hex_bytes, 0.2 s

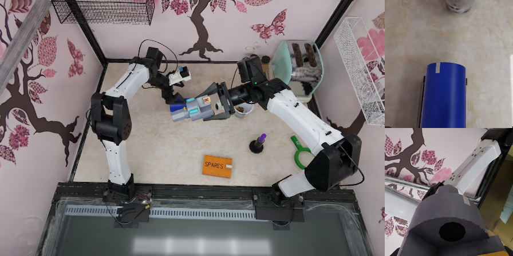R 26 553 361, -95 21 -24, 31 36 -88, 73. L -59 716 544, 70 71 4, 11 -5 -99, 93. Camera 875, -2 89 46, 100 2 0

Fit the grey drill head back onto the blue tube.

800800800800800800AA37E97DF8298137DA81D004
